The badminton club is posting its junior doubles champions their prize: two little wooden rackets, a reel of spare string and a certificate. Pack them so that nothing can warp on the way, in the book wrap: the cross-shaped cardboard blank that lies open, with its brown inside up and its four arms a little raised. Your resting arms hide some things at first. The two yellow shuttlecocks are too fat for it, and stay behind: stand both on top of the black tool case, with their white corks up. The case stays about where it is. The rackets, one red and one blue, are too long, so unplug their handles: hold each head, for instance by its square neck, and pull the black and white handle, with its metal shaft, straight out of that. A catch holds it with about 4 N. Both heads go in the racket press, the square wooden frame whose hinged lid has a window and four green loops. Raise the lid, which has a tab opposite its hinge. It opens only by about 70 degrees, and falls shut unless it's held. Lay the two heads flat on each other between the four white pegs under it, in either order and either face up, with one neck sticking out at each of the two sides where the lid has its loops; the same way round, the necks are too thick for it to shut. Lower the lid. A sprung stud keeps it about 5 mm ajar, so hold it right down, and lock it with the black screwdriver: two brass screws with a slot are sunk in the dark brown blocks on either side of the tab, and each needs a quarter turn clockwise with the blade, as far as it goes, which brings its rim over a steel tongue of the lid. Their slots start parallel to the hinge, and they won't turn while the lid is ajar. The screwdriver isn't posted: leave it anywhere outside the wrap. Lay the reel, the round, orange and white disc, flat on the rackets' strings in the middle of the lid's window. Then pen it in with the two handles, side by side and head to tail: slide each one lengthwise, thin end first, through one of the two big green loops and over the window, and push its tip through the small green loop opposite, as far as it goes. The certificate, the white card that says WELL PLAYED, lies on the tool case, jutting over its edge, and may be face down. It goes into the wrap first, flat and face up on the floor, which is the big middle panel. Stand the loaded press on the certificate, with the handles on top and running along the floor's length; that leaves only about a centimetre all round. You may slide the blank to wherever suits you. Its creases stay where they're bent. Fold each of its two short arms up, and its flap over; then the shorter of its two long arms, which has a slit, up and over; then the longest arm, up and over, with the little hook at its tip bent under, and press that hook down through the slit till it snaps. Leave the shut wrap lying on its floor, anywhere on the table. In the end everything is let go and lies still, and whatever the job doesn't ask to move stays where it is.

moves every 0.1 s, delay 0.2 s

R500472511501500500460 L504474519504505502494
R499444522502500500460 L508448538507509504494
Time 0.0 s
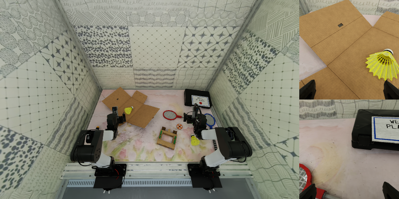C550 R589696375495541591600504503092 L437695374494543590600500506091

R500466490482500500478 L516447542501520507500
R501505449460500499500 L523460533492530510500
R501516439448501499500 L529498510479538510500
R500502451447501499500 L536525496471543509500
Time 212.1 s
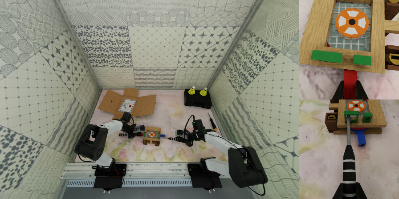C550 R553702322425566508511500599018 L486709332565576496497498400016

R500500500500500500490
R500500500500500500490
R501500500
hold
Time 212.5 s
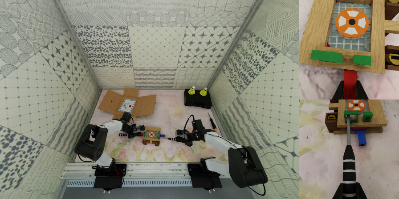C550 R553702321426566508512501599018 L486709332565576497497498400016

R501499500
R501499501500500499490
R503498502501500498490
R504497504501501497490
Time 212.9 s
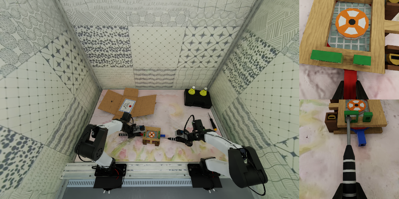C550 R553702322426566508511501599018 L486709332565576497497498400016

R504497504501501496490
R504497504501501496490
R501497505501501496490
R498497506501501496490
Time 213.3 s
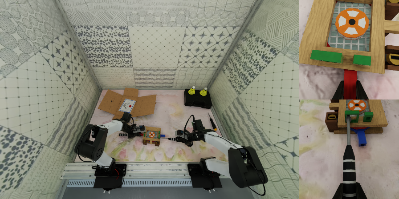C550 R553702321426567508511501599018 L486709331565576496497498400016

R496497507501502496490
R493497508502502496490
R500500500500500500490
R500500500500500500490
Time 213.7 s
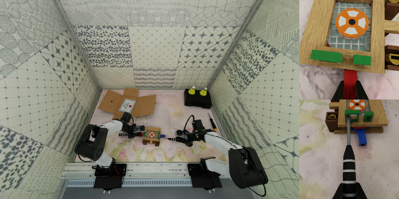C550 R553702321427568508512502599018 L486709331565576496496498400016

hold
hold
hold
R500500500
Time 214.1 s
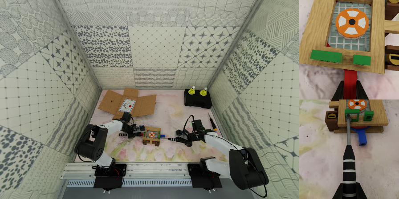C550 R553702321427568508512501599018 L486709331565576496496498400016

R501500501
R503499502501501501490
R504498503
R503498504
R502499504
R499500504
R497500504
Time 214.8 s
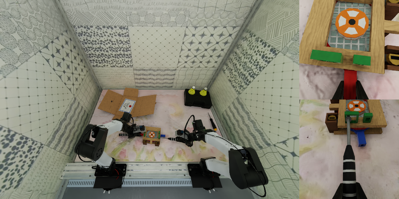C550 R553702321425566508511501599018 L486709331565576496497498400016

R494500504
R492500504
R491500505
R500500500500500500490
R500500500500500500490
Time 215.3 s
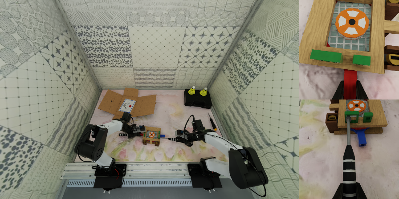C550 R553702321426567507512503599018 L486709332565576496496498400016

hold
hold
R500500500
R501500501
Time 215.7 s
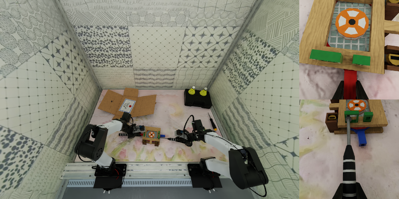C550 R553702321426567507512503599018 L486709332565576496496498400016

R503501502501501499490
R504501503502501499490
R504501504503501499490
R505501504503501498490
R504501503502501498490
R504501503
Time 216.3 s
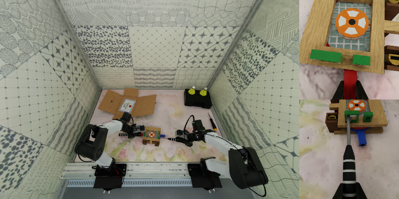C550 R553702321425566508512502599018 L486709331565576496497498400016

R503501503
R503501503
R503501503
R503501503
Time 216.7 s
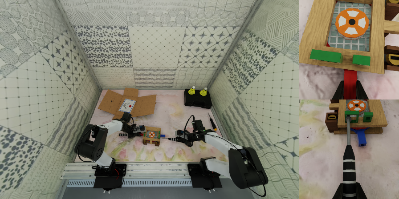C550 R553702321425566508512501599018 L486709331565576496497498400016

R503501503
R503501503
R503501502
R502501502
R502501502
R502502501
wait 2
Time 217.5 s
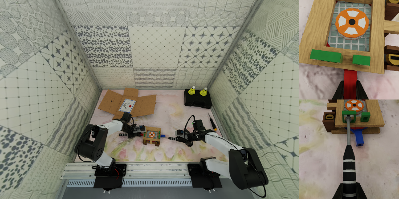C550 R554702322426567510513499599018 L486709331565576496497498400016

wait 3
R499500500
R497500500
R495500501
R493500502499500501490
R491500502
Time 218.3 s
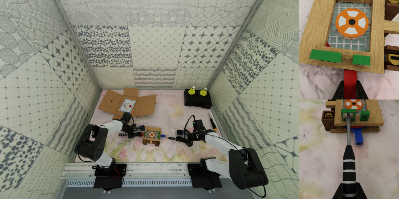C550 R554702322427567510513499599018 L486709331565576496497498400016

R490500502
R491500502499501502490
R491500502
R490500502
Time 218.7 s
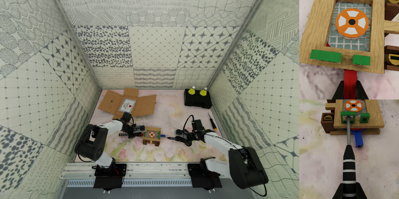C550 R552702323426567510513499599018 L486709331565576496497498400016

R490501500
R490502501
R490503501
R490503500
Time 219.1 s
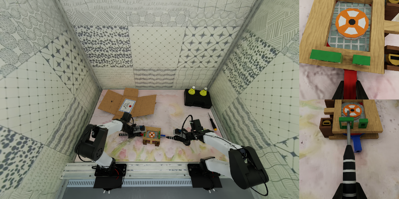C550 R549702324426566511513499599018 L486709331565576496496498400016

R490502501
R490502501
R490503500
R490502501
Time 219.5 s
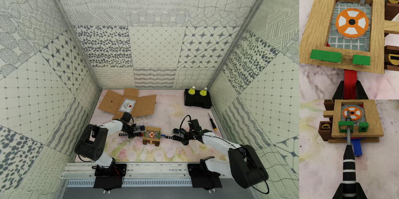C550 R547702324426566510513500599018 L486709331565576496496498400016

R490502501
R490502501
R490502501
R489501501
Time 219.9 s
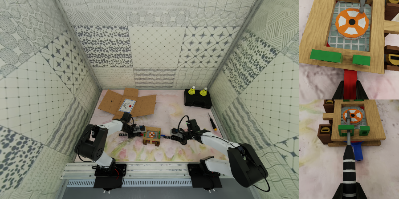C550 R544702324426566510513500599018 L486709331565576496496498400016

R490501502
R489501502
R489501503
R489500503
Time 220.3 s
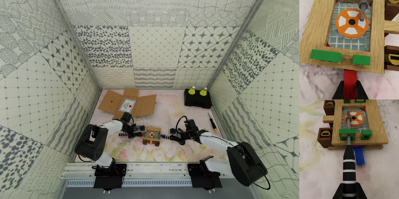C550 R542703324426566510513501599018 L486709331565576496496498400016

R489499504
R488498504
R488497504
R488497505
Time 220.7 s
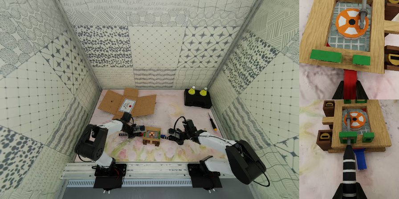C550 R539703324426567509513501599018 L486709331565576496496498400016

R487496505
R489496506
R488497505
R488497505
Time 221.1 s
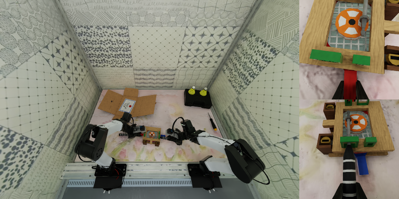C550 R537703324426567509513501599018 L486709331565576496496498400016

R489498505
R491498504
R492499504
R493499504
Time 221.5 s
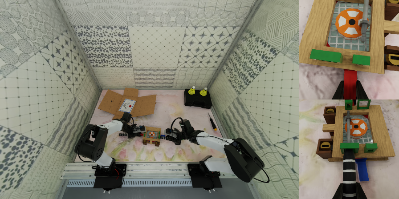C550 R535703324425566509513501599018 L486709331565576496496498400016

R494499504
R495500503
R496500503
R496500503
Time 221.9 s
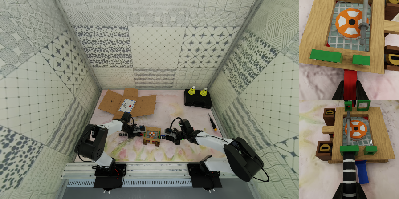C550 R534703324425566509514501599018 L486709331565576496496498400016

R496500503
R497500502
R499500502
hold
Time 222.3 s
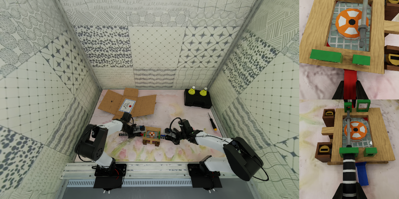C550 R533703325425566510514501599018 L486709331565576496496498400016

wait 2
R499500501
hold
R498499501500500499490
R497500500
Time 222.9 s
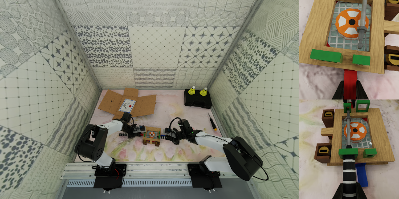C550 R533702325426566510514501599018 L486709331565576496496498400016

R496499500
R496499500
R497500500
R496500500
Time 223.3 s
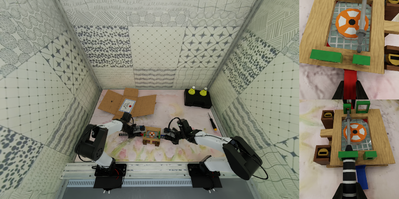C550 R532702325426567510514500599018 L486709331565576496496498400016

R496500500
R495500500
R495500500
R494500501
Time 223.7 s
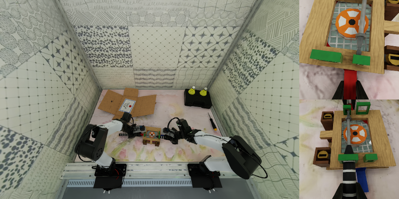C550 R531702325426567510514500599018 L486709331565576496496498400016

R492500501
R491500501
R493500501
R494500501
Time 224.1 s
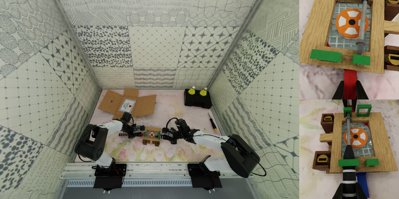C550 R528702325426567510513500599018 L486709331565576496496498400016

R493500501
R494500501
R493500501
R493499501
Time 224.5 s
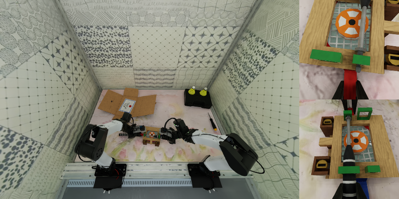C550 R526702326426567510513500599018 L486709331565576496496498400016

R493500501
R493499501
R492499500
R492499500
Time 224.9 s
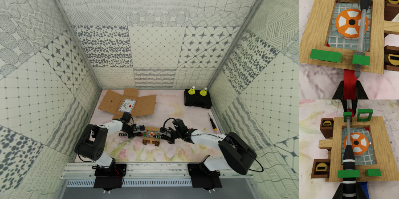C550 R525702326426567510514501599018 L486709331565576496496498400016

R493499500
R493499500
R493499500
R493499500
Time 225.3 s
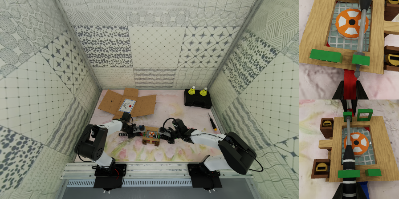C550 R525702326427567510514501599018 L486709332565576496496498400016

R494499500
R500500500500500500490
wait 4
R500500501500498500490
R501500502500496500490
R502500503500495500490
R502501503501493500490
R502501503501492500490
R502501503502492500490
R502501503502493500490
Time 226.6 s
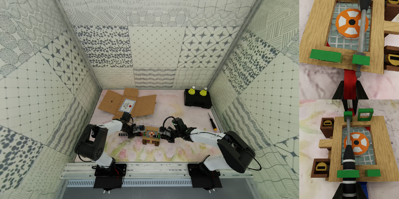C550 R525702326427568506510503599018 L486709332565576496497498400016

R502503500502495500490 L500500499
R503504499501496499490 L499500498
R506510497500497497490 L499500498500502500521
R510515495499498495490 L499500498500502500521
